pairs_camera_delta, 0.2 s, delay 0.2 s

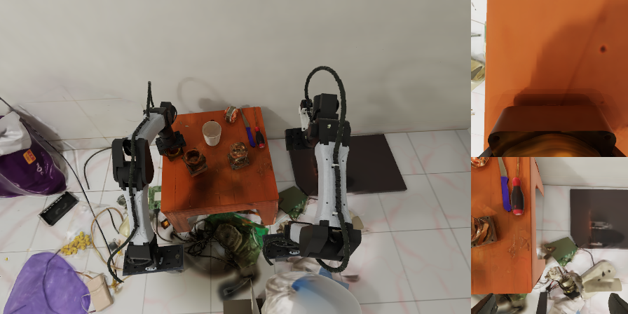R 218 -56 805, -3 1 100, 100 -9 3, 93. L -266 -24 1074, 2 50 87, 92 -35 18, 72. Camera 945, -2 -48 -88

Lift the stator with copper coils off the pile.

L: position x=+0 y=-17 z=-44 rotation rx=-1.1 ry=-0.1 rz=+0.0 grip=+21
